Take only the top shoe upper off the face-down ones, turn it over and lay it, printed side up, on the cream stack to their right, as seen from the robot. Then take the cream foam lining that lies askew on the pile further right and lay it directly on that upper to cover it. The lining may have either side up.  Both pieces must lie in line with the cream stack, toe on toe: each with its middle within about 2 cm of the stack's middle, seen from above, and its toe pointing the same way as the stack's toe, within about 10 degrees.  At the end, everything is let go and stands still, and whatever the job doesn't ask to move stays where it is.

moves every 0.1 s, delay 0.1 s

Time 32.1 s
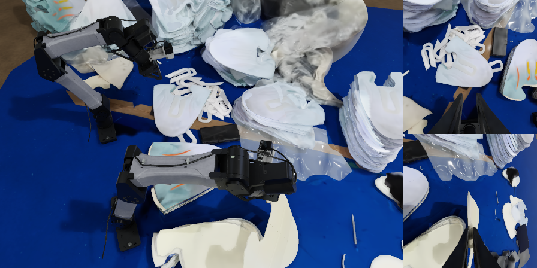C555 R548666326550581531585460465009 L461678445546588511525500403025

R494436560491485475491
R494441564492485475491
R495452568493487476491
R499454570494488475491
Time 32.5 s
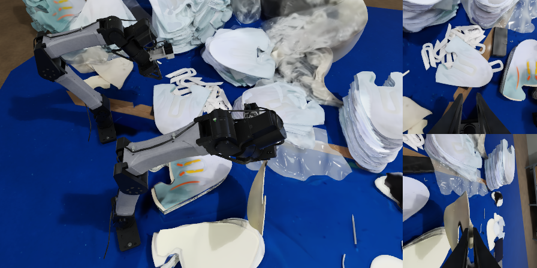C555 R546653348556574538582445486009 L461678445546588511525500403025

R497463567495491477491
R495468563497493479491
R488478552498496483491
R481485544499498487491
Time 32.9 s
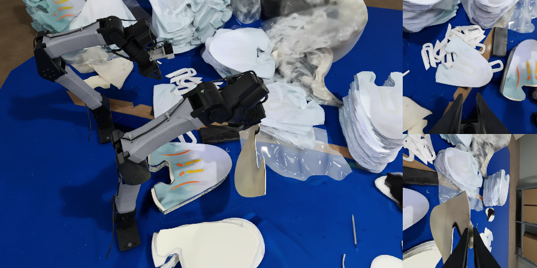C555 R542649370557570544577436502009 L461678445546588511525500403025

R468491530500501492491
R459486522502503494491
R447484509504505496491
R440484501505507497491
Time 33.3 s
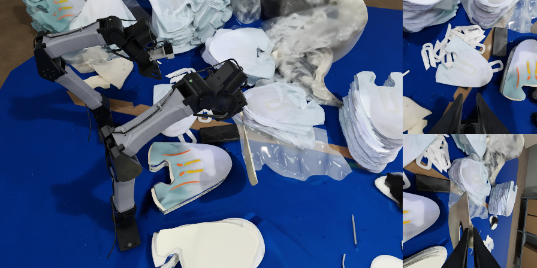C555 R528655386550574545578439513009 L461678445546588511525500403025

R435492493505508499491
R434498491504508501491
R436507490504509503491
R437515489503509505491
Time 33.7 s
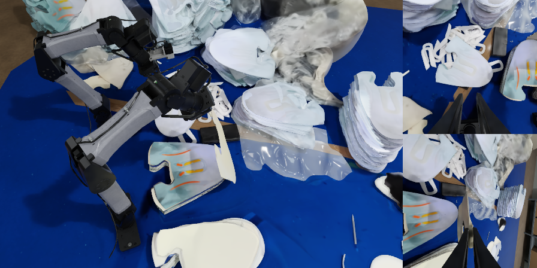C555 R504658386544577546582444514009 L461678445546588511525500403025

R439527488502509506491
R443532487502509507491
R449538488502510507491
R455541491503510507491
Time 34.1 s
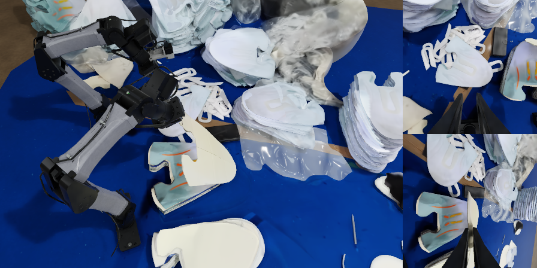C555 R480670384534583544588455516009 L461678445546588511525500403025

R462545494503510507491
R468546498505510506491
R475545501507510505491
R479545504508509504491
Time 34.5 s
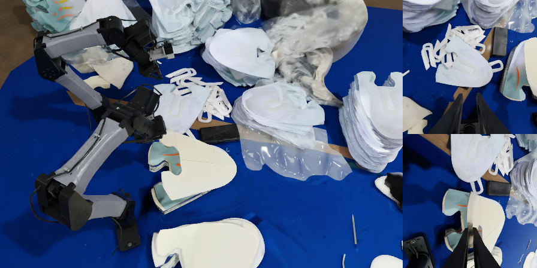C555 R463689379522590537594470516009 L461678445546588511525500403025

R484544508509508503491
R487543511510507503491
R489538513511507502491
R490533515512506502491
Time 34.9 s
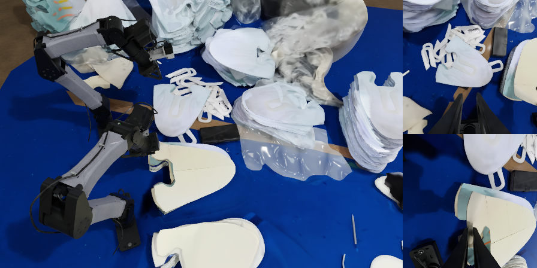C555 R455708376516593533597479513009 L461678445546588511525500403025

R493525517512505501491
R497520517512504501491
R499514517511504500491
R500512516510503500491
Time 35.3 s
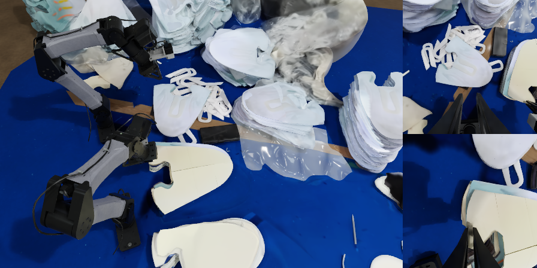C555 R451720376512593534598484510009 L461678445546588511525500403025

R501508514509502499491
R501505512508502499491
R502501510507502498491
R502500509506502498491
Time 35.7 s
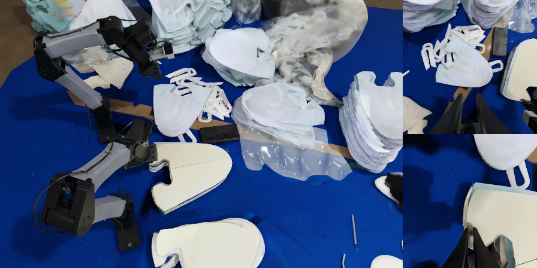C555 R450723378510592537598485509009 L461678445546588511525500403025

R502500508505502498491
R502500507505502498491
R502500506505502498491
R503499506505502497491
